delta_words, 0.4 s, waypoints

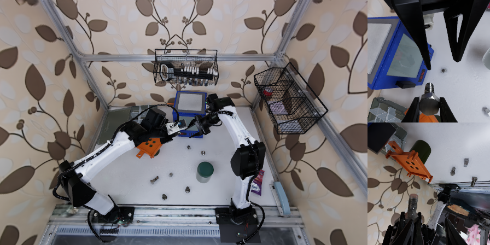R 19 645 453, -78 61 -15, 48 43 -76, 40. L -50 635 451, 57 69 46, 25 38 -89, 25. Camera 895, -1 78 63, 100 2 0

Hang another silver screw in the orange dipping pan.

R right 3 down 17 near 52 tipaway 20 ccw 11 tipright 9 L left 57 down 36 away 3 tipnear 13 ccw 19 tipleft 2 close 25
